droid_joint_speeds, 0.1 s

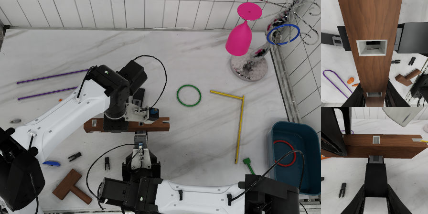R joints 78 102 62 -35 53 70, 199 13 101, 81 0 -58, 1 -100 1, 38. L joints -38 109 94 -74 0 51, 282 81 125, 1 0 -100, -100 0 -1, 32. Camera 0 11 849, 42 -7 -90, -3 -100 6

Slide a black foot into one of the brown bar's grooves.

[-0.01, 0.09, 0.09, -0.11, 0.05, -0.04, 0.72, 0.00, 0.00, 0.00, 0.00, 0.00, 0.00, 0.78]
